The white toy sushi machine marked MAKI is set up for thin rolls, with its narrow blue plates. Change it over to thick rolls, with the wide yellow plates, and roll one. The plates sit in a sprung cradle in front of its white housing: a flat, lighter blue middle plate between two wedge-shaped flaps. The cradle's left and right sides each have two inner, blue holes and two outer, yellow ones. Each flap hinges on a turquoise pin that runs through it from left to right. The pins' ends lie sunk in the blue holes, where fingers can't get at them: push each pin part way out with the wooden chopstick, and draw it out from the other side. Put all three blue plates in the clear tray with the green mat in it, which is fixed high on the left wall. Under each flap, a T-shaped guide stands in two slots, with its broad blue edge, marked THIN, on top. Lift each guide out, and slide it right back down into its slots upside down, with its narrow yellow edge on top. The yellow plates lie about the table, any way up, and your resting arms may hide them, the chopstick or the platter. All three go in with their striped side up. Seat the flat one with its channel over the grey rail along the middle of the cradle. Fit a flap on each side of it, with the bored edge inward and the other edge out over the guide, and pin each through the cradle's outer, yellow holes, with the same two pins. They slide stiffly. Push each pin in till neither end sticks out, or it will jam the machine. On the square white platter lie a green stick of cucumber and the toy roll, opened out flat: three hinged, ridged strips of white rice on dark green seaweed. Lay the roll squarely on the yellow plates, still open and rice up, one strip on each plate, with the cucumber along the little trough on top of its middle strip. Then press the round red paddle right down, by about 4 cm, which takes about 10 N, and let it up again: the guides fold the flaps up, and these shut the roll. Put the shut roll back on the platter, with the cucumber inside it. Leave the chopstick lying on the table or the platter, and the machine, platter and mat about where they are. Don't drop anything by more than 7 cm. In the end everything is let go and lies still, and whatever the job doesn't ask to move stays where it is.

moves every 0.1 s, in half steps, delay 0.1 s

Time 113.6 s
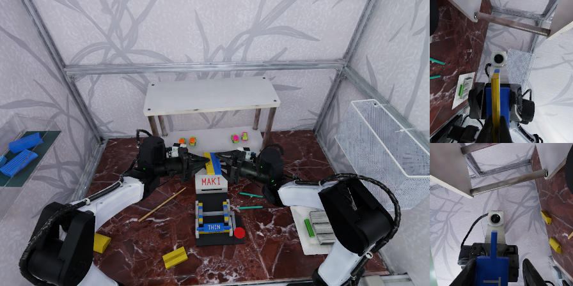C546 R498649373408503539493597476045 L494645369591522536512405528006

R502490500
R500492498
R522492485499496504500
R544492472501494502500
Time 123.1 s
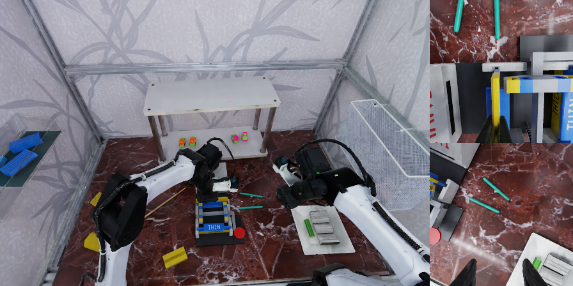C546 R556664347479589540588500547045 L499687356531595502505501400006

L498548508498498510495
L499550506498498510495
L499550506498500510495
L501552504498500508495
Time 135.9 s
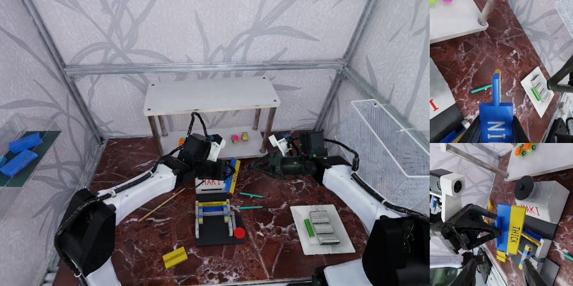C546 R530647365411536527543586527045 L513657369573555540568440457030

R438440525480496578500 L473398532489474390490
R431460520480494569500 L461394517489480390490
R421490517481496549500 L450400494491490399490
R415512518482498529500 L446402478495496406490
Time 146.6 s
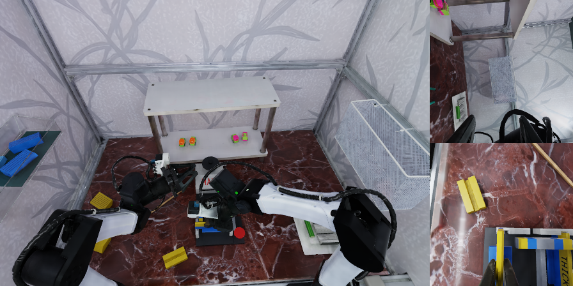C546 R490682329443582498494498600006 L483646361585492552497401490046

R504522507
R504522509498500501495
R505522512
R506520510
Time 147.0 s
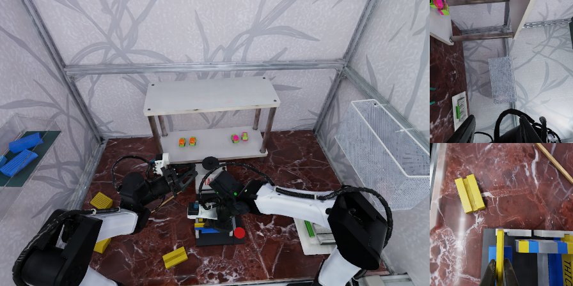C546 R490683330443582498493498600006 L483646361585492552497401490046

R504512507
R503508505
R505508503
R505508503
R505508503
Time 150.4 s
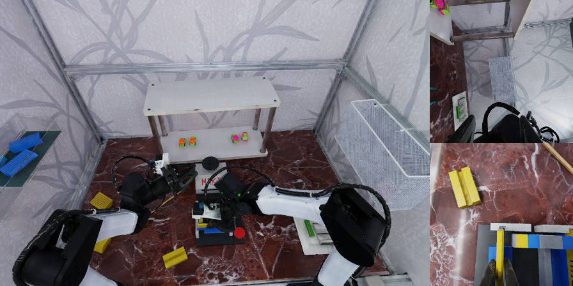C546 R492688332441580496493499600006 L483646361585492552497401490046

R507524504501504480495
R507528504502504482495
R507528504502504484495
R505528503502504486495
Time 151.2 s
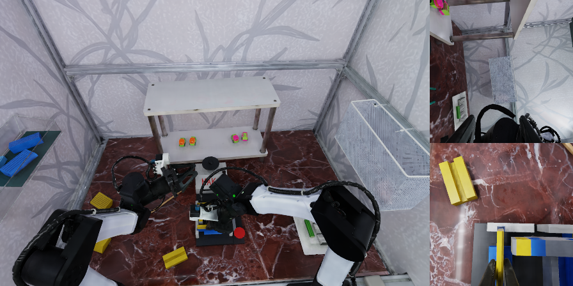C546 R492693332446584497494500600006 L483646361585492552497401490046

R500526502502502492495
R499528504502502492495
R500530502501502494495
R498528501503502495495
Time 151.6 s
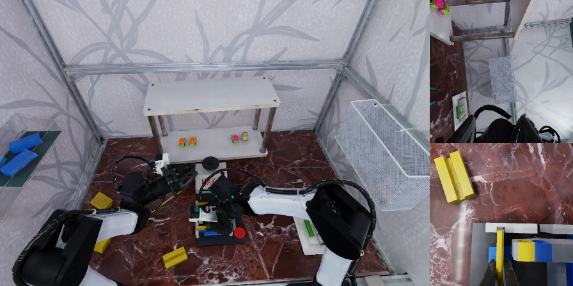C546 R491695332448585496494500600006 L483646361585492552497401490046

R498526501
R498522501
R498516501
R500514502
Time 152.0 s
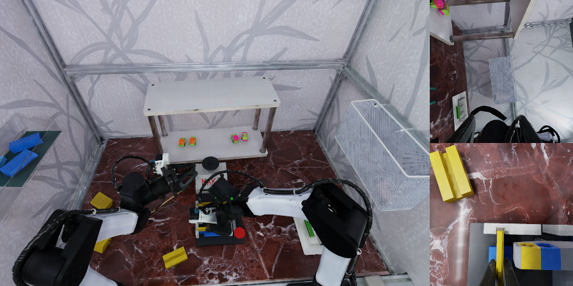C546 R491697332448586497494500600006 L483646361585492552497401490046

R500512502
R500512502
R500514502
R500512502
R500500500500500500495
hold
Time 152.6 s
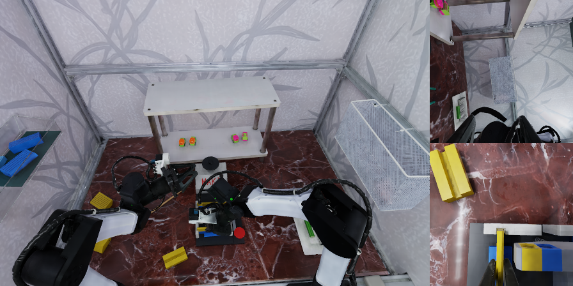C546 R491697332449586497494499600006 L483646361585492552497401490046

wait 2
R500500500500500500514 L489544485491508527500
R500500500500500500510 L477590467484514554500
R500500500500500500507 L447596441486522579500
L428582420493528591500
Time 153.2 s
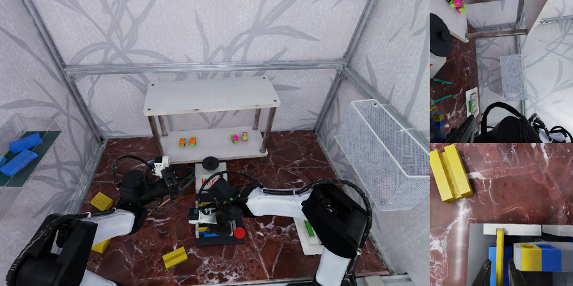C546 R491697332449586498494499600016 L481654359586507550511401494046

R508480492497500495500 L414552414502534598500
R514460485494500492500 L408540408509538603500
R514436485494504492500 L393536411509536612500
R509416490495510495500 L379530416513534621500
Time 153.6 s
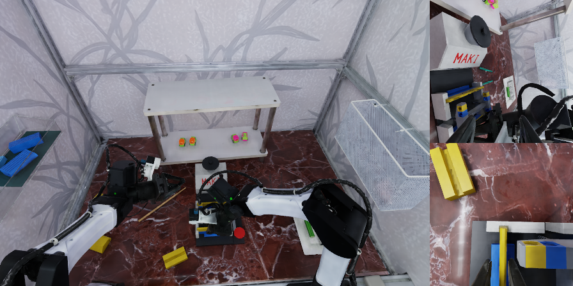C546 R492696331451587496494501600015 L470659354581538545548413489046

R500412494493528488500 L373528422512530625500
R493422494491544479500 L374528427510528624500
R486424490489566470500 L387534432504522613500
R485422488488584464500 L395530442504518600500
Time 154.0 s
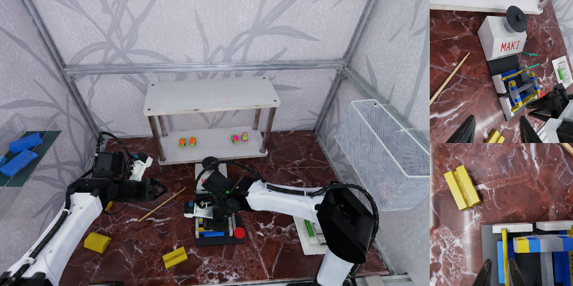C546 R489685330454589499505504600015 L453660348554572543584452474046

R473424483493594469540 L412516455504512582500
R468430481500598475540 L430502466508510568500
R468464480504596483540 L453494474506508549500
R465488483506594491533 L469492478504508534500
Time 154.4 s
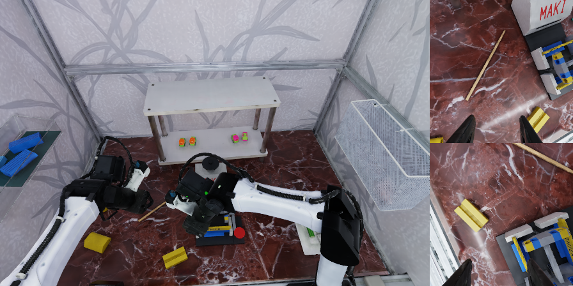C546 R479671325464593512540504591059 L442665342526587542593488467046

R461536484511590499526 L480494482501504521500
R452564486515588508510 L487492486501502513500
R453584482517582513500 L493492488500500506500
R456592479520576518500 L495490488
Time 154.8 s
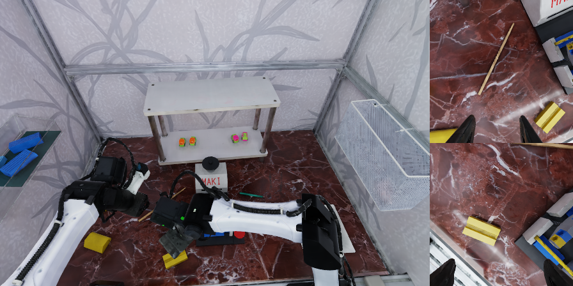C546 R471678318475593526571500571088 L439665340518589542593498464046

R472584480520564518500 L497492489
R482572481520552518500 L497492489
R490546489519538513500 L498492491
R493530496518526511500 L499494496
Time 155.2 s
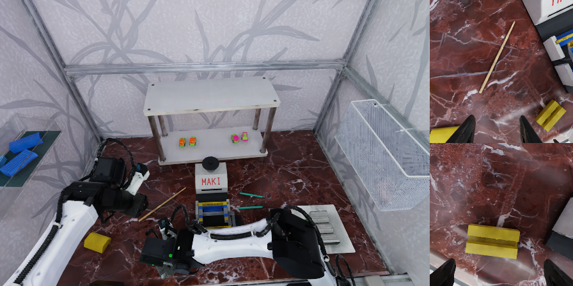C546 R468695310480591537586498551088 L439664339518589542593499464046

R494510507515518508500 L500494500
R500500515513512505500 L500494502
R502494517512510503500 L501494504
R504494516510508501500 L501494504
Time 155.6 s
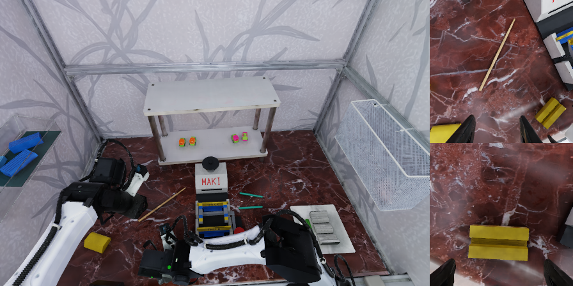C546 R467698309479589540589500546088 L438664339517589541593499464046

R504494516510506501500 L501494504
R505494514509506498500 L501496502
R505496512509504498500 L500498502
R504496509504504499500
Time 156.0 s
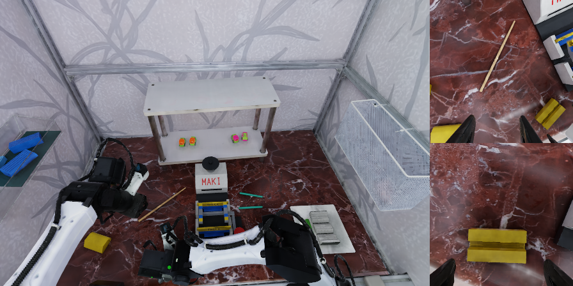C546 R467697310480588543590500544088 L439664339517589542593499464046

R503498505
hold
hold
hold
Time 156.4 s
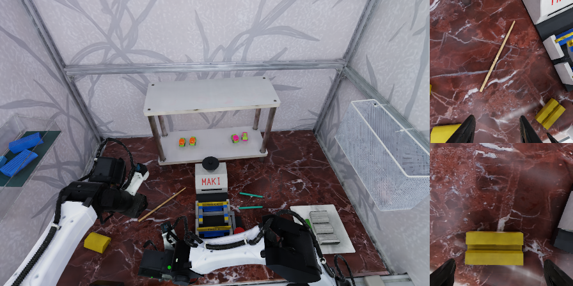C546 R467697311480587545591499542088 L439664339517589542593499464046

hold
hold
hold
hold
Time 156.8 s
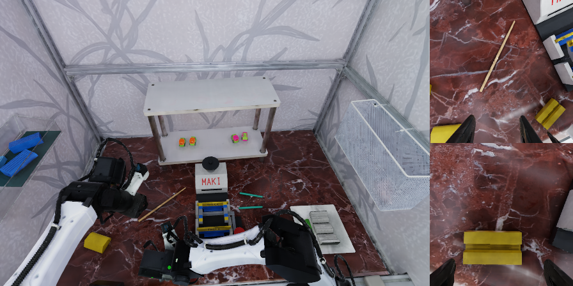C546 R468697311481587545591498542088 L439664339517589542593499464046

hold
R494502500
R491506502502500500500
R489512503
R488514505
R483516508
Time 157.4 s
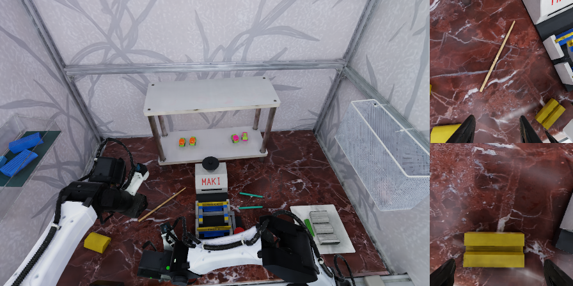C546 R467698311482587545591497542088 L439664339517589542593499464046

R480516514503502505500
R479518517502502507500
R483516518503502505500
R485514517
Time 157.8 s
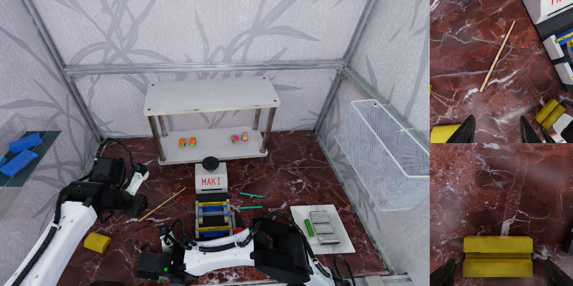C546 R465703311482588545591497542088 L439664339517589542593499464046

R487508517
R490508516
R490508516
R490510516
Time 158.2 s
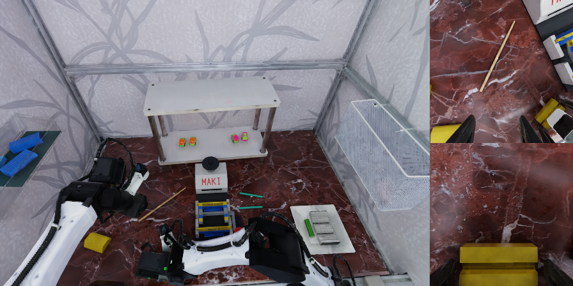C546 R465705312482587545591497541088 L439664339517589542593499464046

R492512515
R495508513
R496504509
R498502508
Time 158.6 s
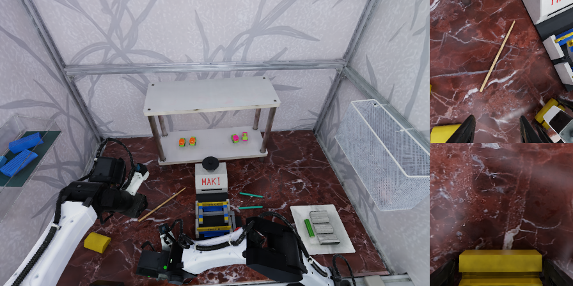C546 R464706313482587545591498541088 L439664339517589542593499464046

R498502508
R500502508
R500502508
R500502506
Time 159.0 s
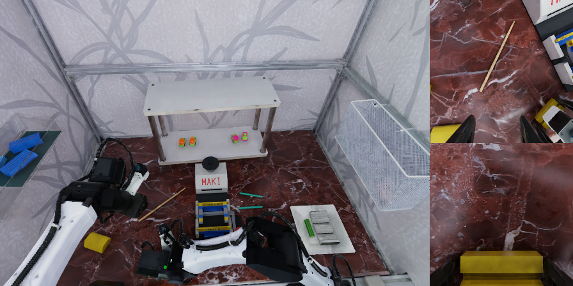C546 R463706313481587545591498541088 L439664339517589542593499464046

R503504505
R504504501
R504504501
R504502499
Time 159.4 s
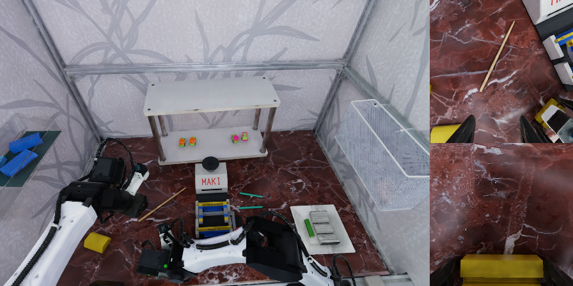C546 R463706314480587546591498542088 L439664339517589542593499464046

hold
R502502500500500498477
R502502500499500498477
R502502499499500498487
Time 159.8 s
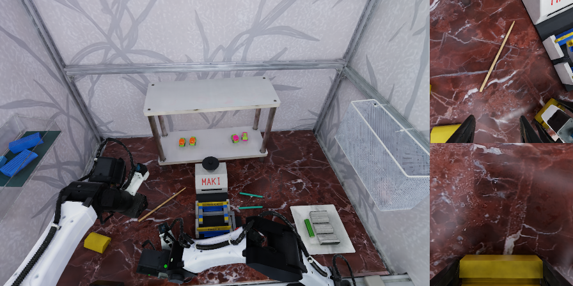C546 R463706314480586546591498542077 L439664339517589542593499464046

R502502499499500498491
R502502499499500498491
R502502499499500498491
hold
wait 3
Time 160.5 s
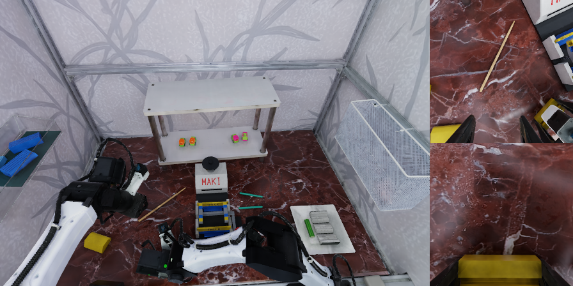C546 R463706314481587546591498542076 L439664339517589542593499464046

hold
R507476498
R511450499499500496490
R497426505499500506490
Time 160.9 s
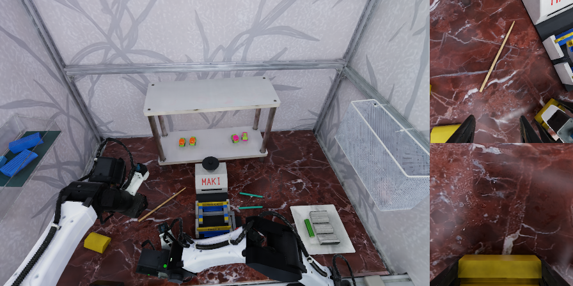C546 R464706314482587546591496542076 L439664339517589542593499464046

R479404511499502518490
R448380534499506551490
R426358556499510576490
R426326587501516601490
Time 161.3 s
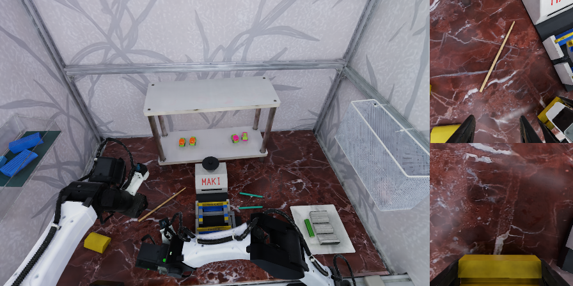C546 R464700317482587545592499540076 L439664339517589542593499464046

R432304606505518617490
R454282614513516627490
R469258614519514635490
R494258604529512637490
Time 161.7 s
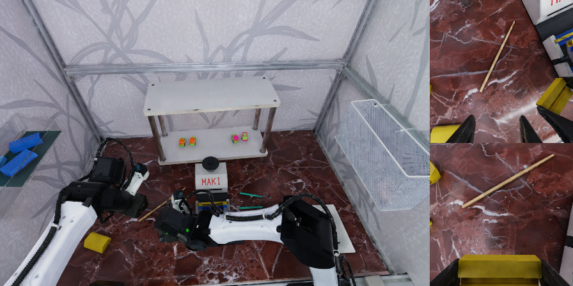C546 R463684335454573551589536528076 L439664339517589542593499464046

R515260597537510639490
R547286574543508631490 L514500493484490490500
R572300557549506626490 L526498486470480478500
R600312529551504614490 L545486487452470463506
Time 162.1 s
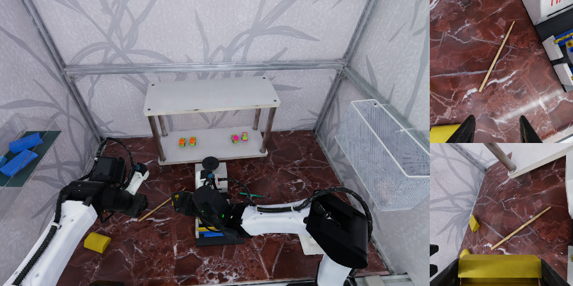C546 R472669351434541563567570525076 L439663339518590540594497465046

R623312513555504607490 L558478484440462452506
R619324495553504594490 L569470487431458445507
R603334483550502581490 L574468484426456442500
R570354476542498562490 L576464484422456441507
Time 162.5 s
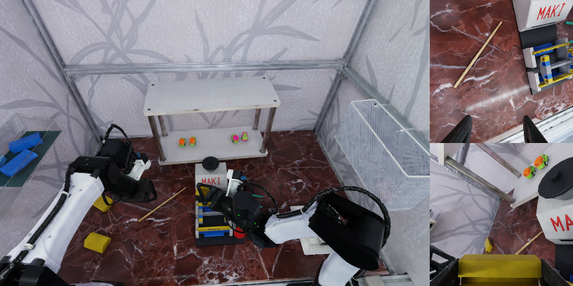C546 R491664357433513573548583530076 L447659343533591524594470485054

R548380473533494548490 L576460486423456439505
R527390476527494540490 L575458488421456439507
R516400479524494535490 L575456490421456439505
R507406481523494533490 L574452494419456438507
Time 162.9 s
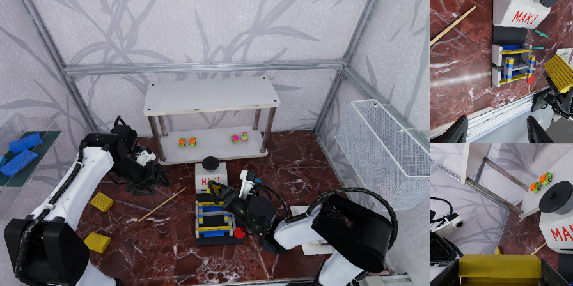C546 R498659356433501574539585535076 L458653347555583505582445516062

R507410481521494530490 L571450497417454438505
R507414481520494528490 L570448501417456438507
R507418481518494525490 L567448505417456438505
R506424483518494525490 L562452509424460442506
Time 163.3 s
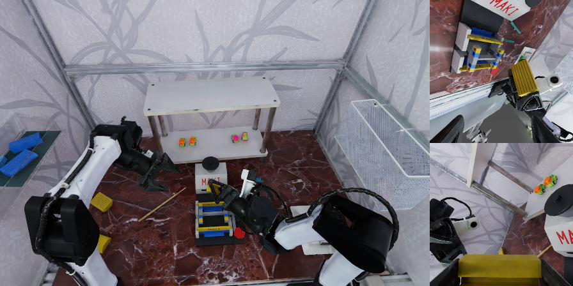C546 R498656355432496574536586537076 L468648351576565495558436551070

R505440489515496520490 L558456517433462446500
R504462493511498513490 L560470517445468455500
R501478496506498508490 L563486512454476463500
R502486499 L571492497468486473500
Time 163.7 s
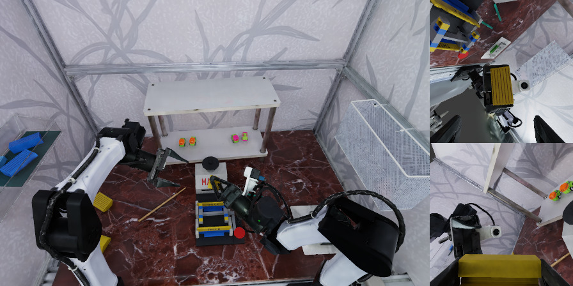C546 R498649354432487572528586543076 L475645355589545496532444576075

R502492499 L573488488482494481500
R500498500 L560492476489500487500
L545498470490502491500
R500504502 L523500475489502493500
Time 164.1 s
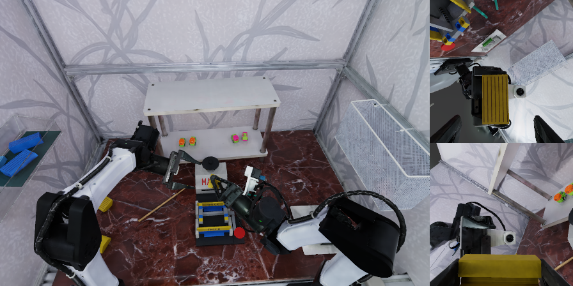C546 R499647353431484571526586544076 L486646354592539495526448581075

R500504502 L511496480489500495500
R500504502 L504492483491500496500
R500504502 L503494480493502496500
R500504502 L502494478493502496500
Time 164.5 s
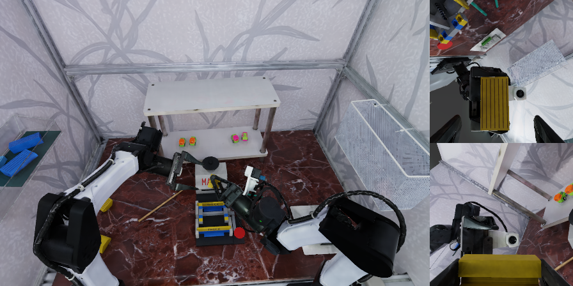C546 R499647353431484571526586544076 L488647354592538496525448582075

R500504502 L502494478493502496500
R500504502 L503494480493502496500
L503494486495502497500
R500504502 L502498492
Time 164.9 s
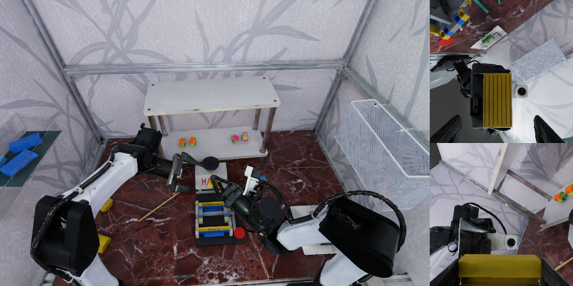C546 R499647353431484571526586544076 L488646352593537495525450583075

R500504502 L499502496
hold
hold
hold
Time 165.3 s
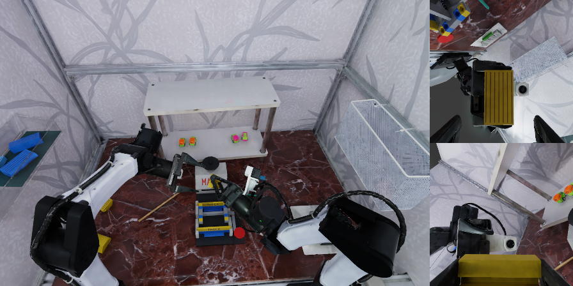C546 R499647353431484571526586544076 L488646352593536494525450583075

hold
hold
hold
L506500501
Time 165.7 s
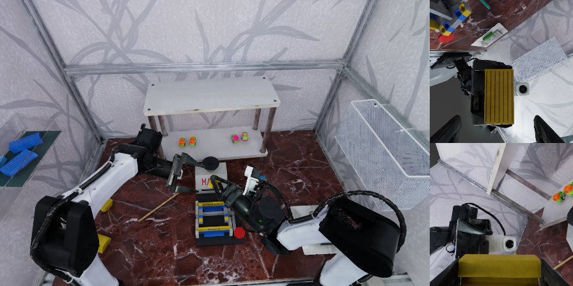C546 R499648354431485571526586544076 L488646351593536494525451583075

L512500501
L516502502
L520500503504502499500
L523500506506500500500
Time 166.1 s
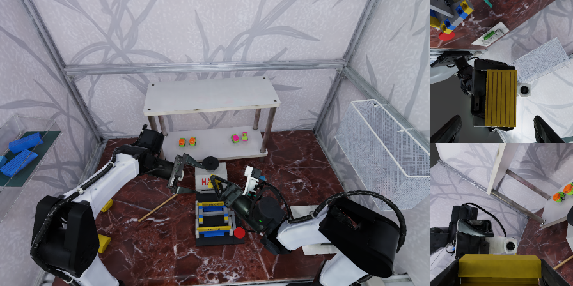C546 R499648354431485571526586544076 L489646351593536492525453584075

L527500509506500500500
L529504509506498500500
L530506512508498500500
L521504514508496500500
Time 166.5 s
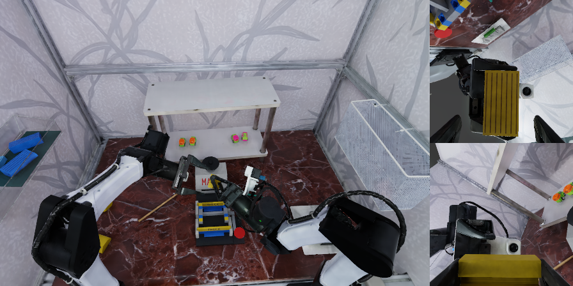C546 R499648354431485571526586544076 L493647350593535490526453584075

L519504515508496502500
L516504517510494502500
L519506515510494502500
L520510511507496504500
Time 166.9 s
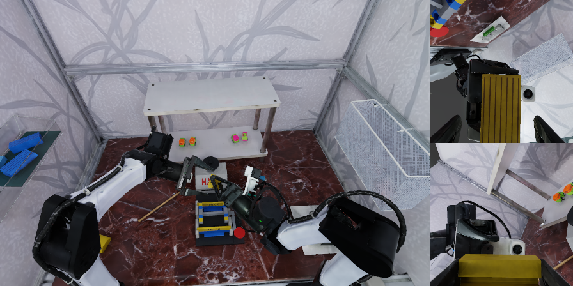C546 R499648354431485571526586544076 L496648349594534490526453584075

L517508513507496504500
L517508513507496504500
L513508514507496504500
L509508515507494504500
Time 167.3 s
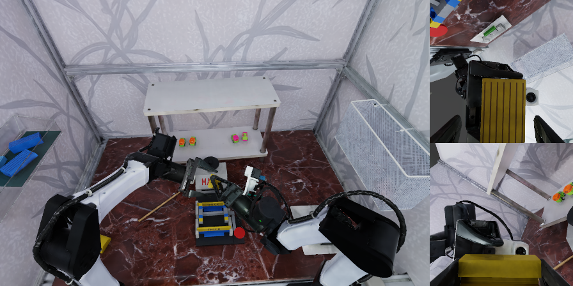C546 R499648354431485571526586544076 L499649348593534489527453584075

L504506516507494504500
L504506517507494504500
L504504516509496504500
L504504516509496504500
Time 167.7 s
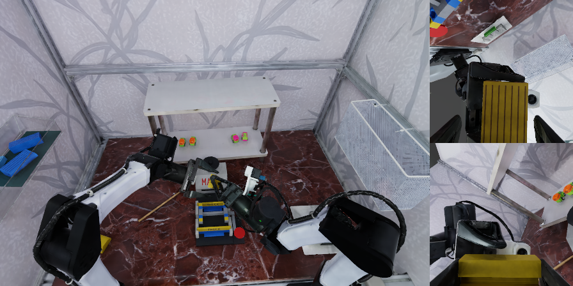C546 R499648354431485571526586544076 L499649348593535490527453584075

L503502513508496502500
L501500511506498501500
L502500509
L501500504
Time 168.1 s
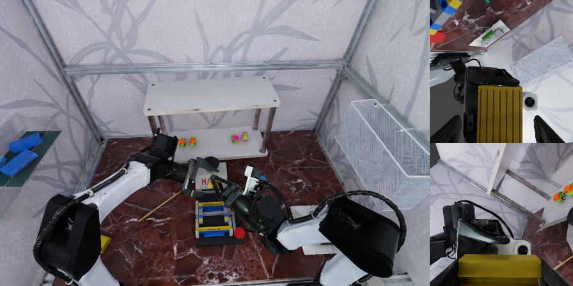C546 R499648354431485571526586544076 L500650350593536492526451583075

hold
L501498502500500500460
L501498502500500500460
L501498502500500500475
